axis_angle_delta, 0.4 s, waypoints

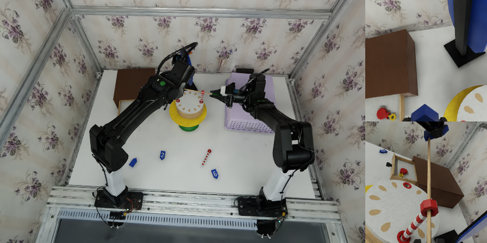R 425 -81 225, 18 97 -13, 89 -11 45, 11. L 432 105 285, 75 17 -63, 0 -97 -25, 21. Camera -140 16 950, 50 3 -86, 5 -100 -1

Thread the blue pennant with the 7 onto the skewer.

right position: -0.2 0.2 -0.1; rotation: 0.19 0.37 0.91 0.3; gripper: 0.0
left position: 0.0 0.2 0.1; rotation: -0.84 0.07 -0.54 0.8; gripper: 1.4
